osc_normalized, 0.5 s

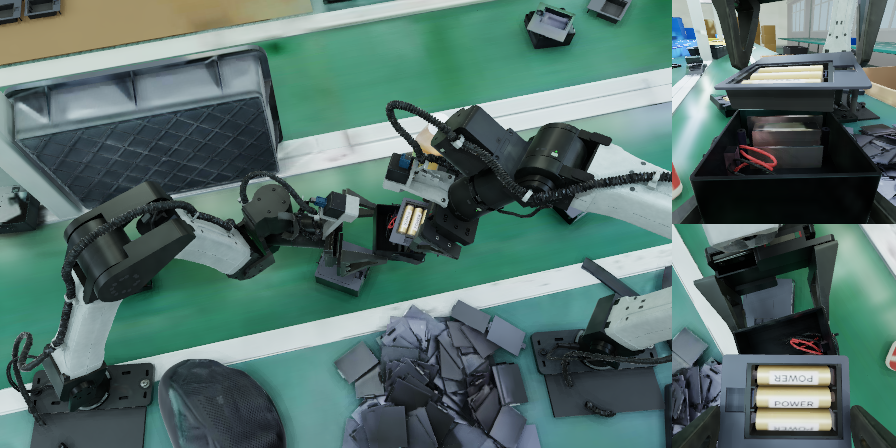R 173 -133 195, 12 46 -88, 92 -39 -7, 82. L 189 -75 120, -15 -99 -1, -99 15 1, 83. Camera -148 7 884, 43 -1 -90, -7 -100 -2

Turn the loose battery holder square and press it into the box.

[0.027, 0.017, -0.022, -0.022, 0.045, 0.203, -0.48, 0.000, 0.000, 0.000, 0.000, 0.000, 0.000, -0.28]
